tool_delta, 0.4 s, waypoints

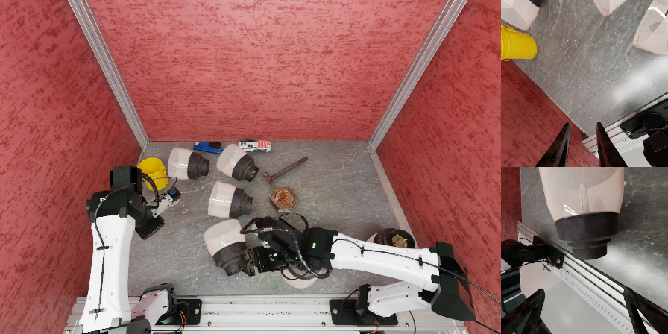R 19 733 218, -59 81 3, 78 56 28, 95. L -283 660 317, -6 95 30, 68 26 -69, 31. Camera 882, 1 78 62, 100 -1 0

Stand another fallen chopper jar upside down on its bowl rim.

R506508524496509489500 L499503496499500453499
